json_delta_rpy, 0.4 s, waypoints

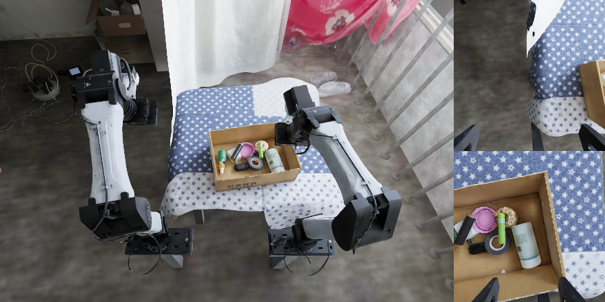R 280 -174 199, 40 0 -92, -1 -100 -1, 57. L 272 274 308, 45 0 -89, 0 -100 0, 95. Camera -198 34 901, 52 -2 -85, 1 -100 2

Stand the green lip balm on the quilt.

{"right": {"position": {"x": -4.3, "y": 64.7, "z": -76.8}, "rotation": {"roll": -0.6, "pitch": 2.7, "yaw": 1.2}, "grip": 0.41}}
